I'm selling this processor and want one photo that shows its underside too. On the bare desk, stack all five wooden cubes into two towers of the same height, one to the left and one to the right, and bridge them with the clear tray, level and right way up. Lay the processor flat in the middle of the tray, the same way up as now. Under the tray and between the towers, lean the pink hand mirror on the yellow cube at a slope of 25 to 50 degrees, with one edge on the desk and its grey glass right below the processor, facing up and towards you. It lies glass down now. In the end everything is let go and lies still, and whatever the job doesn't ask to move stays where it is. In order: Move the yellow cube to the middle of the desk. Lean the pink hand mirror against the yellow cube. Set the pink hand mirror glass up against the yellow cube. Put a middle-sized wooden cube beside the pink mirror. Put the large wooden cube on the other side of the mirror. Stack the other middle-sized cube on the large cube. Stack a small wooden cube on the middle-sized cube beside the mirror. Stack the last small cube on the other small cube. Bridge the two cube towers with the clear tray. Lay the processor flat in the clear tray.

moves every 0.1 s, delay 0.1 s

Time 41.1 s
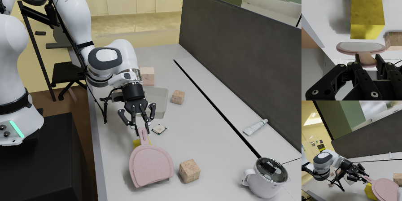C537 R503623367527562426594499534034e401518454

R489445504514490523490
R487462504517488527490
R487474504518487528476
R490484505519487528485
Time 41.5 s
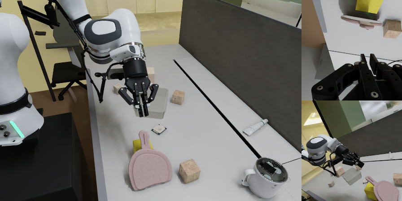C537 R503603366521570432590513541011e395500445

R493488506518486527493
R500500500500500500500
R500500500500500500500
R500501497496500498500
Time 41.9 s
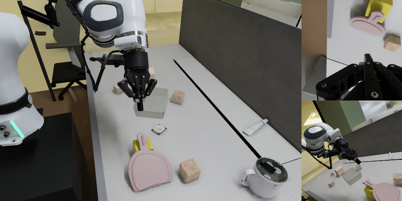C537 R500599367511581442584523549000e396486432

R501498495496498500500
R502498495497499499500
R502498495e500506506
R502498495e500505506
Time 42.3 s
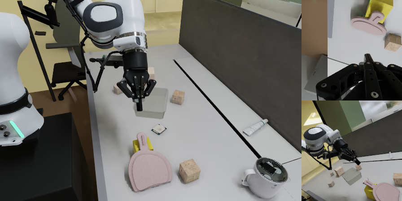C537 R500600367512580441584524548000e395487434

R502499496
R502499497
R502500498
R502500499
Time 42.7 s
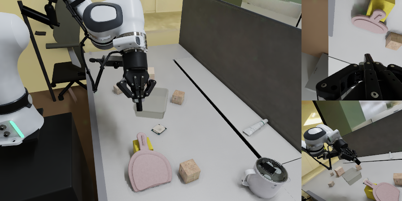C537 R500599366512579439584524548000e395488435

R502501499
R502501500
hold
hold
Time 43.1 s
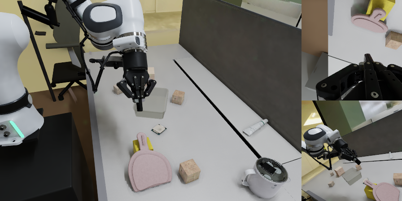C537 R500599366513578439584524548000e395489435

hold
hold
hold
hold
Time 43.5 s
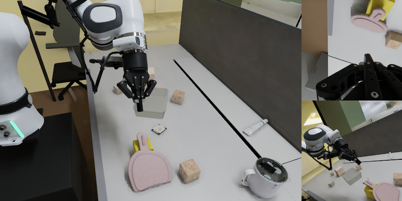C537 R500599366513578439584524548000e395489435

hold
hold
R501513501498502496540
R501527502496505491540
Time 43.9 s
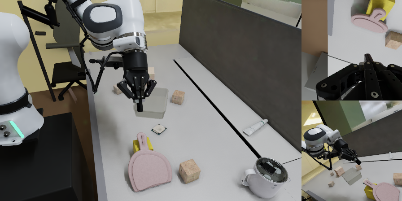C537 R501600366513578439584524549001e396490436

R501539501493508486540
R500544498490510483540
R500534495490508485540
R501533494489508485539
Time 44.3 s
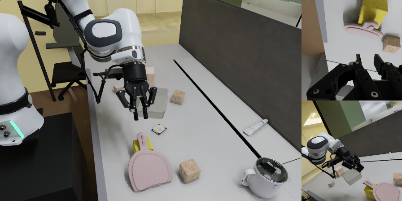C537 R501612368518576437589515543035e400497442

R502532494490508484530
R503530496491508485520
R505527497492506488511
R507523497494505490500
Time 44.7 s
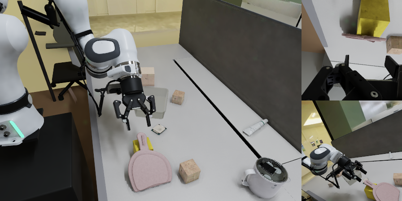C537 R499623368522568430593507536069e401510451

R508519498496504492500
R508515499497503493500
R507512500498502495500
R506511501499502496500
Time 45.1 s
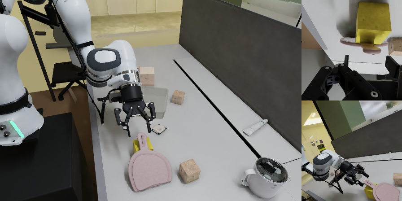C537 R500629367524564427594503534070e402520455

R505510501500502497500
R505510502500502497500
R504509502500501497500
R504509502500501497500
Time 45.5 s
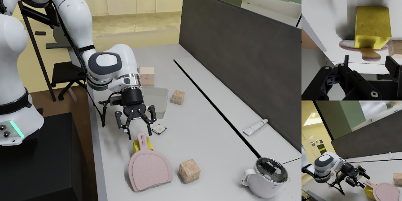C537 R500632367524563426594503533070e403523456

R503506502
R503504502
R504501502
R504500502
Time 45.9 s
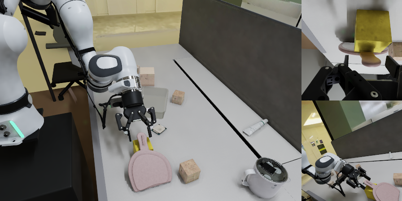C537 R500634367524563426594502533070e404524456

R503500502
R503500502
R502500502
hold
